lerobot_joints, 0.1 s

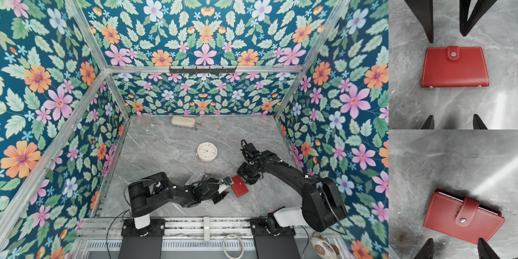R joints 22 81 49 -53 -7 67, 215 -199 73, 2 14 -99, -71 -70 -12, 47. L joints -68 103 38 32 -2 -1, 165 -97 55, 33 -76 -56, -92 -40 0, 41. Camera -110 62 911, 62 0 -78, 0 -100 0
{"right_j1.pos": 21.7, "right_j2.pos": 80.8, "right_j3.pos": 49.2, "right_j4.pos": -52.8, "right_j5.pos": -7.3, "right_j6.pos": 66.7, "right_grip.pos": 49, "left_j1.pos": -68.1, "left_j2.pos": 103.0, "left_j3.pos": 37.6, "left_j4.pos": 31.6, "left_j5.pos": -1.6, "left_j6.pos": -0.8, "left_grip.pos": 43}

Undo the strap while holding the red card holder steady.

{"right_j1.pos": 18.6, "right_j2.pos": 83.9, "right_j3.pos": 50.9, "right_j4.pos": -56.8, "right_j5.pos": -11.7, "right_j6.pos": 76.4, "right_grip.pos": 43, "left_j1.pos": -68.2, "left_j2.pos": 103.0, "left_j3.pos": 37.4, "left_j4.pos": 33.2, "left_j5.pos": -2.5, "left_j6.pos": -1.4, "left_grip.pos": 42}
